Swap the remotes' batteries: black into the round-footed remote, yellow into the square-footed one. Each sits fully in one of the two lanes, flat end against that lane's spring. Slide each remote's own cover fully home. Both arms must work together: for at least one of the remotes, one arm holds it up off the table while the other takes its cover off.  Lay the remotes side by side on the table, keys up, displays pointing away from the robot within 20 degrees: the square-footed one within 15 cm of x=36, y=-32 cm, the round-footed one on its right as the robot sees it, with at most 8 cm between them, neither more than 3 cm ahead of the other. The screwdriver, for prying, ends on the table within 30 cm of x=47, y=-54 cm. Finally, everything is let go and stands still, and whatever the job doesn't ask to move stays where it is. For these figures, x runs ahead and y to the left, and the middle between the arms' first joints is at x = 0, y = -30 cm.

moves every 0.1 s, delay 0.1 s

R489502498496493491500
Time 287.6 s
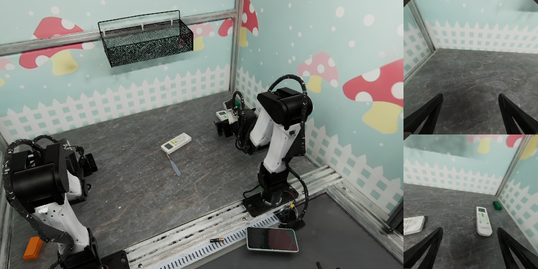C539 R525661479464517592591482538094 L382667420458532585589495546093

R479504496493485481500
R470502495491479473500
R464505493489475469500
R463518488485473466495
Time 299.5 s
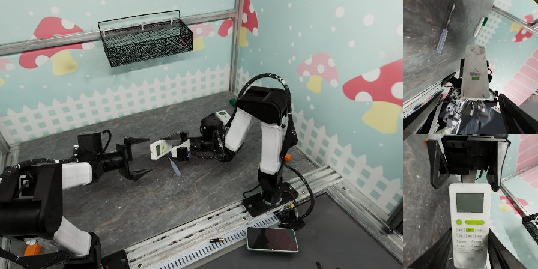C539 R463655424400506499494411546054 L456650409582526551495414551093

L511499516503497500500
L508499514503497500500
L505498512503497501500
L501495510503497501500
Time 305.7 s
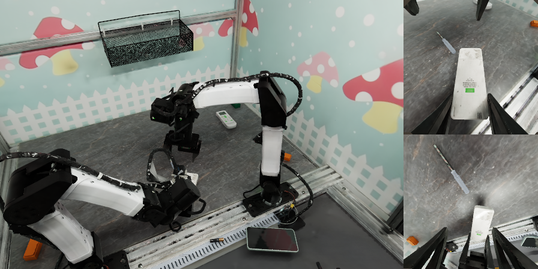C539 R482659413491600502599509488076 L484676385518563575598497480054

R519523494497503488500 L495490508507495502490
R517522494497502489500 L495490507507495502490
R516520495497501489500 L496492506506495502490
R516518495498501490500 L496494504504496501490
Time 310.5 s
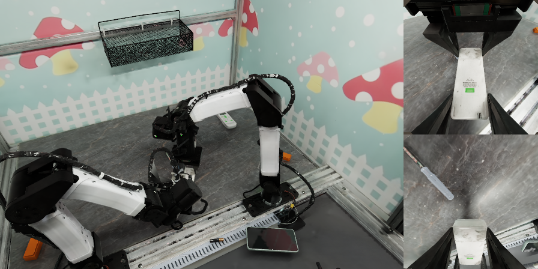C539 R487673411502600501599498485053 L483673387513558580599501484054

R502499511
R501496510
R501492508
R500487506
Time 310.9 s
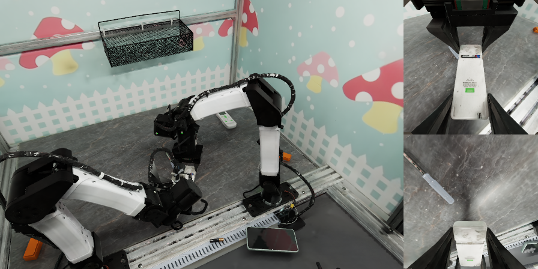C539 R488673413502600501599498484053 L483673387513558580599501484054

R500482506
R500481505
R500482505
R501486504
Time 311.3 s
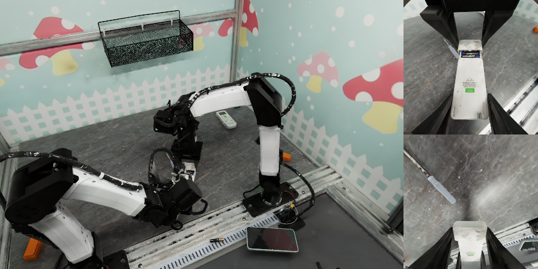C539 R487670415502600501599498485053 L483673387513559580599501484054

R500488504
R500490503
R499491503
R498491503
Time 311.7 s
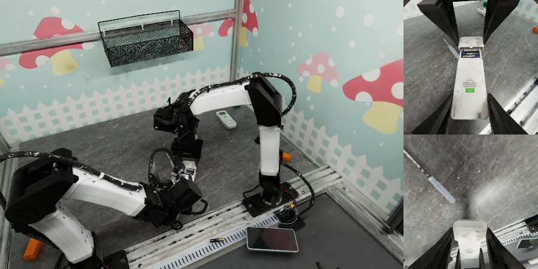C539 R488668415503600501599497485053 L483673387513558580599501484054

R498492503
R497492503
R498493502
R499495501
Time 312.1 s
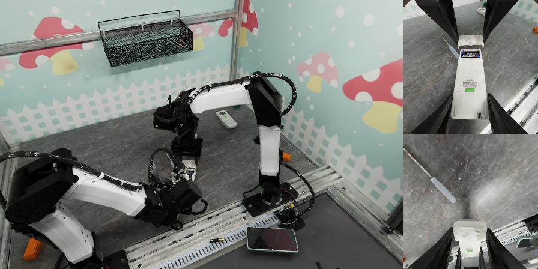C539 R488667415503600501599497485053 L483673387513558580599501484054

R500498500
hold
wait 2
R516510519
R531521538499501501500
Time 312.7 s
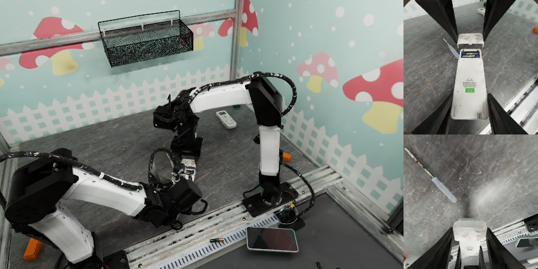C539 R488666416502600501599498486053 L483673387513558580599501484054

R538542543 L500503500
R530557537 L500506500
R511551519499495503500 L500516500
R496538510500494504500 L501524501
